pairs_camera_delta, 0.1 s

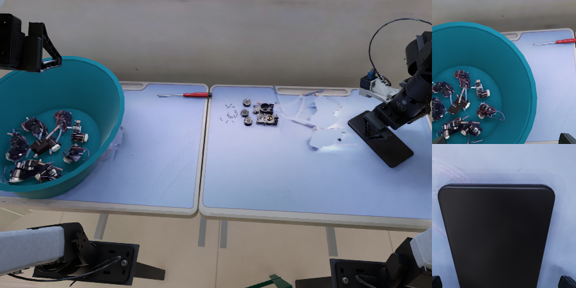R 419 -40 668, 4 47 88, 87 -44 20, 92. L -304 -139 433, 8 -2 100, 99 8 -8, 92. Camera 618, -4 -47 -88

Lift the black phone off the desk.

R: position x=+0 y=+7 z=+7 rotation rx=-0.8 ry=+0.0 rz=+0.3
